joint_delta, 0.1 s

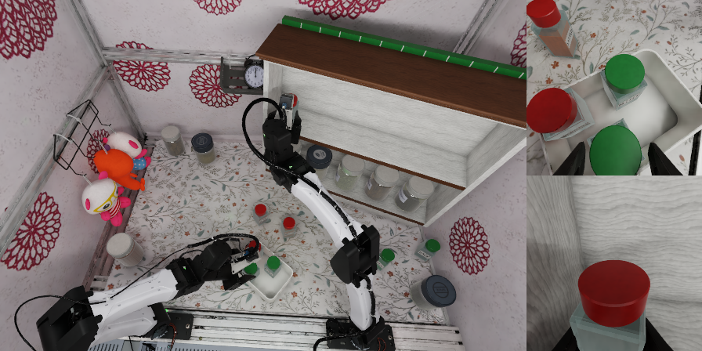R joints 37 121 123 -9 48 6, 538 -54 400, 98 -20 -5, -20 -98 -1, 48. L joints -50 66 27 -6 13 11, 164 43 90, 27 -68 -68, -93 -37 0, 57. Camera -91 -3 982, 57 2 -82, 5 -100 1

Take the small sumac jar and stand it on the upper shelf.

R498508502501501493481 L499501500510497498501
